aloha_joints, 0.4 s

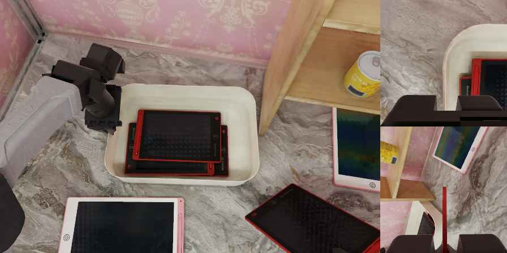R joints 6 38 41 -38 2 70, 241 -247 205, 81 5 -58, -52 -39 -76, 4. L joints -8 126 107 -58 -4 -17, 439 243 65, 24 4 -97, 16 -99 0, 2. Camera 165 -6 775, 42 8 -91, 19 -98 1
[-0.139, 2.207, 1.874, -1.005, -0.078, -0.298, 0.03, 0.099, 0.667, 0.712, -0.660, 0.029, 1.219, 0.06]

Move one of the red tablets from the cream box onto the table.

[-0.139, 2.207, 1.874, -1.005, -0.078, -0.298, 0.00, -0.017, 0.698, 0.872, -0.959, -0.422, 0.808, 0.00]
